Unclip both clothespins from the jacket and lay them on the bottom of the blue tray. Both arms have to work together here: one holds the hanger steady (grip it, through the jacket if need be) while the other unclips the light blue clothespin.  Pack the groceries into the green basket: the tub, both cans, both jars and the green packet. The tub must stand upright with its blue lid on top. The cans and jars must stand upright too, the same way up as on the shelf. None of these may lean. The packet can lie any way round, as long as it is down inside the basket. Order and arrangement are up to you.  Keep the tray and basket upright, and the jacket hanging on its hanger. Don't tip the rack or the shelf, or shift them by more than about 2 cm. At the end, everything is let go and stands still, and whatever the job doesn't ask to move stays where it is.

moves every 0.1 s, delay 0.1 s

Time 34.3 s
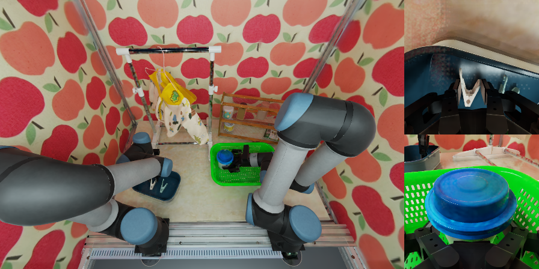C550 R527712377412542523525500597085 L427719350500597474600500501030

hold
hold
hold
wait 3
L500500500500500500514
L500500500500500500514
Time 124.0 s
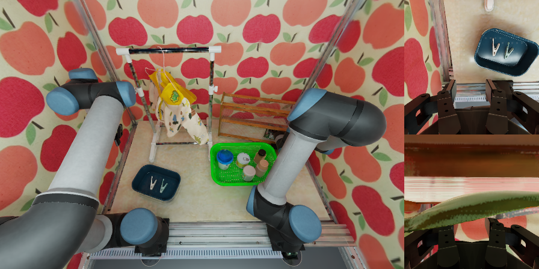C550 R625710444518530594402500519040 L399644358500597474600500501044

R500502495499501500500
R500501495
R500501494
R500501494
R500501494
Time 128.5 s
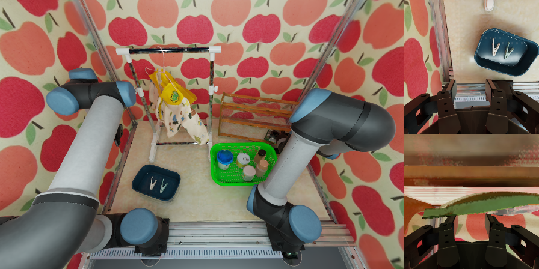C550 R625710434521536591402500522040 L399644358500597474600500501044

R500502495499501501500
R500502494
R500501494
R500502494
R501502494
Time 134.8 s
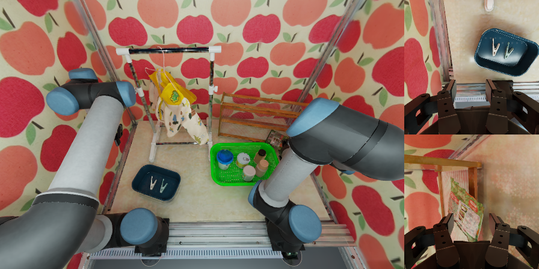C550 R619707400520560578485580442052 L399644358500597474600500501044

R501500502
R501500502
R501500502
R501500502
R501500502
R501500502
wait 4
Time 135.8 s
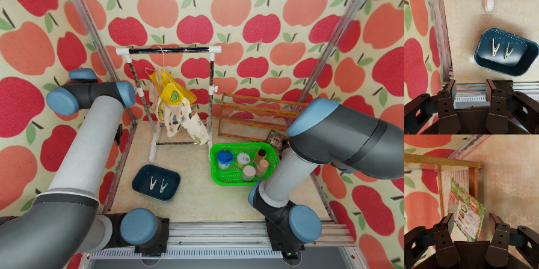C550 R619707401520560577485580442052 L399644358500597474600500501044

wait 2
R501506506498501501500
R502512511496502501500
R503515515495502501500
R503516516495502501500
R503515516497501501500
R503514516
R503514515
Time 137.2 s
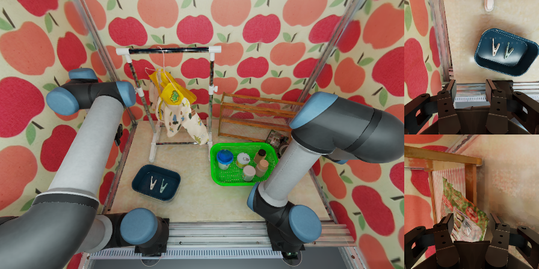C550 R621715408520564574484577438052 L399644358500597474600500501044

R501487505504501499490
R502483506505501499490
R502480506507500498470
R501480505508500498470
R500480504509500497460
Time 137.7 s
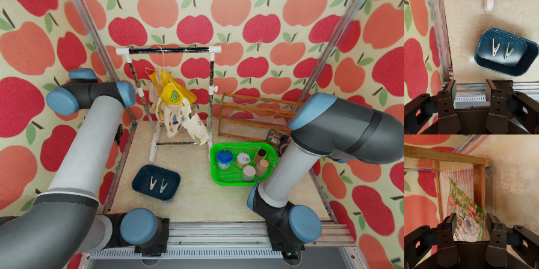C550 R621711410521561577484579441043 L399644358500597474600500501044

R500481502510500497460
R500483500509500498470
R500486499507500498476
R500490498505500499476
R500494498503500500477
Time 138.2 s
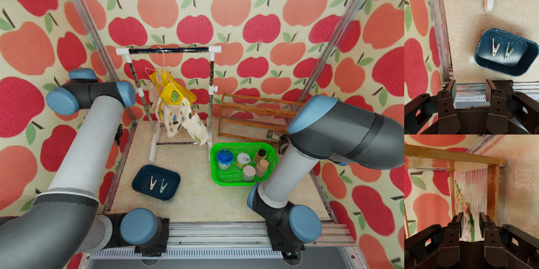C550 R621706411523553582487585449024 L399644358500597474600500501044

R500496498
R500498498
R500499498
hold
hold
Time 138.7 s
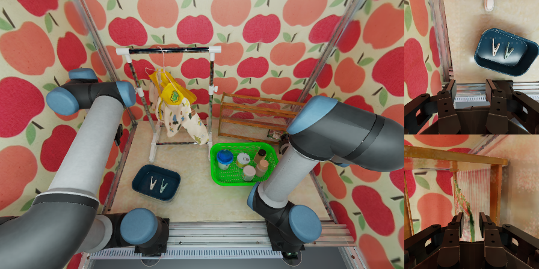C550 R621705411522551583487586450023 L399644358500597474600500501044

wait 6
R497492494497500500490
R495485487495499500490
R491475477492498501490
R489468471490497501490
R484462464487497502490
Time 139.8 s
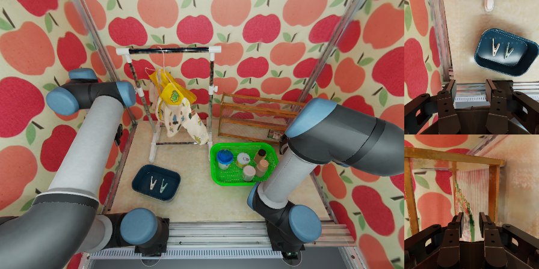C550 R620702408522554581486584447023 L399644358500597474600500501044

R479458460486497502490
R471453455484497503490
R465450451483497504490
R455445449482498504490
R447441447482498505490
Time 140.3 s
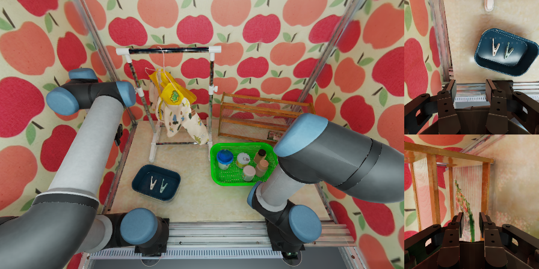C550 R613690395518567572485574435023 L399644358500597474600500501044

R440442441481494505490
R436445434480490506490
R435453424480484507490
R435460417480480508490
R434466413480477509490
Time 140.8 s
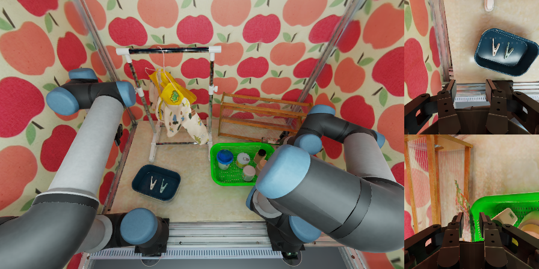C550 R595674377508581558487559420023 L399644358500597474600500501044

R434470412480475509490
R425476419479477509490
R418480426479478509490
R408488444479484507490
R402494458480488505490
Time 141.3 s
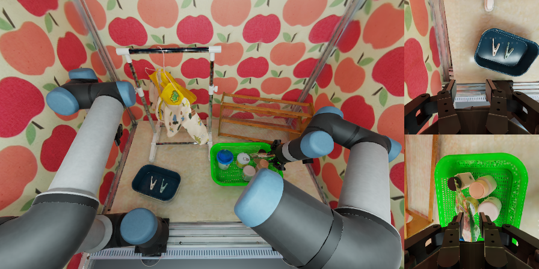C550 R574665352488591539503540408023 L399644358500597474600500501044

R407505474482493502490
R412514485484496500490
R432531494489498499490
R450544499492499499490
R469552503496500499490
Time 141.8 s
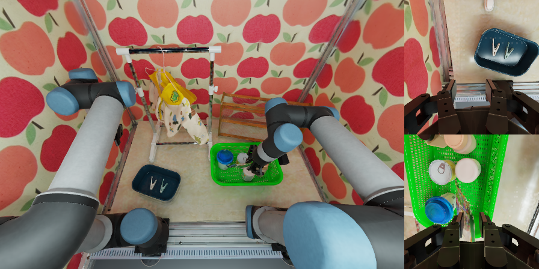C550 R550666343483596521509523403023 L399644358500597474600500501044

R482555505
R491552506
R496549507501500500490
R498545508
R499543509502499500490
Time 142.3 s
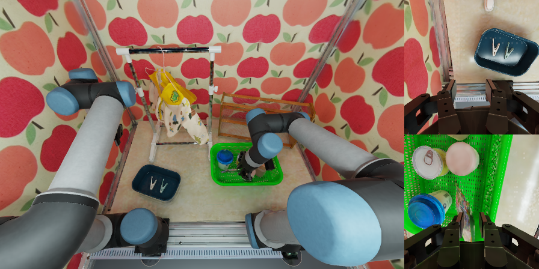C550 R542683345483597519509520403023 L399644358500597474600500501044

R500538509
R500535508502499500490
R500525506
R500517504
R500510502
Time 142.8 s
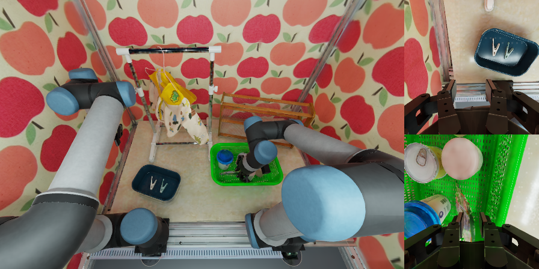C550 R542693348483596521510523403023 L399644358500597474600500501044

R500506501
R500503500
R500502500
R500502499
hold
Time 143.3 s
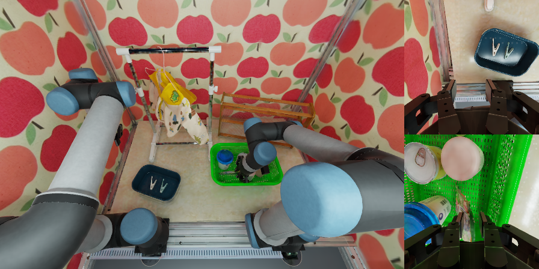C550 R542695348483596522510523403023 L399644358500597474600500501044

hold
R500501497499500500514
R500501495499500500513
R500500489499500500513
R500500484499500500513
R500499479500500500510
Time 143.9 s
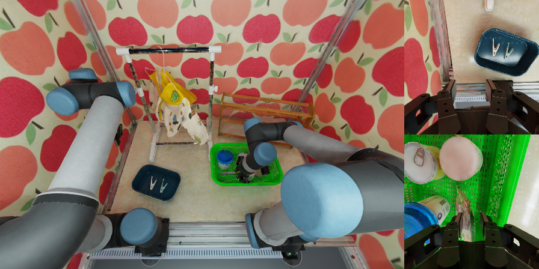C550 R542695347483596521510523403031 L399644358500597474600500501044

R500499476
R500496474
R500494474
R500480479
R500467485
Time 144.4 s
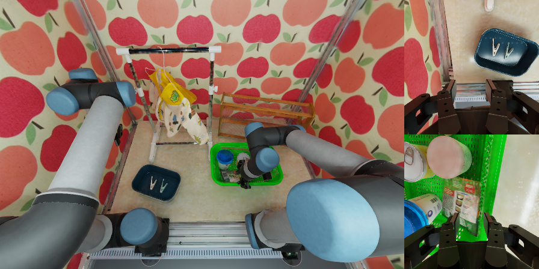C550 R542694341483596522509523403036 L399644358500597474600500501044

R502451494499500500524
R504438501499500500524
R506434507500500500524
R507434511500500500524
R506443511500499500512
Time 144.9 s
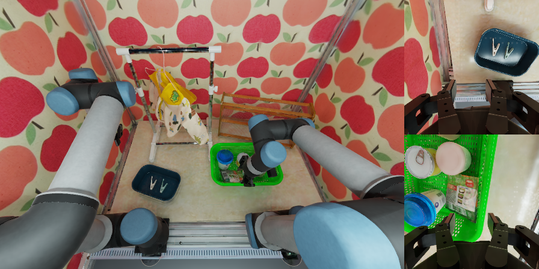C550 R543680339483596521509523403054 L399644358500597474600500501044

R506453510
R504467508
R503479505
R501488503
R500494502
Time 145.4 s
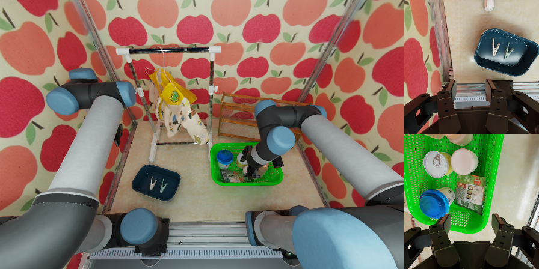C550 R545667341483596521510522403060 L399644358500597474600500501044

R500496502
R500498501
R500498501
hold
hold
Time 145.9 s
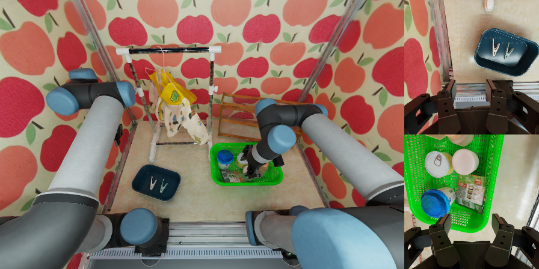C550 R545666341483596521510522403060 L399644358500597474600500501044

hold
hold
hold
hold
hold
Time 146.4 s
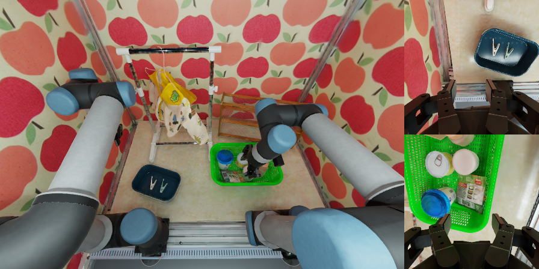C550 R545666341483596521510523403060 L399644358500597474600500501044

hold
hold
hold
hold
hold
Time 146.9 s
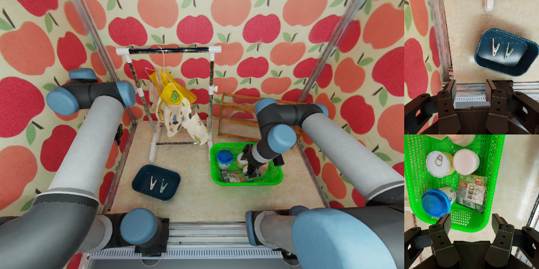C550 R545666342483596521510523403060 L399644358500597474600500501044

done
